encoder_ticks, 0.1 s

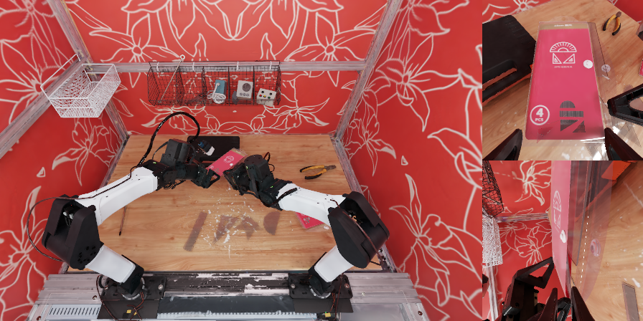R joints 40 86 51 10 -8 87, 329 1 188, 60 68 -41, -28 -30 -91, 15. L joints -28 86 64 -22 15 4, 344 68 178, 49 -56 -67, -66 -74 13, 80. Camera -197 -51 848, 67 0 -74, -1 -100 0
2506,3031,2633,2157,1959,3036,15,1725,3022,2773,1794,2219,2095,80

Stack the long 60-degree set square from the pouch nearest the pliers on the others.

2508,3044,2571,2289,1961,3045,10,1725,3022,2773,1794,2218,2095,39
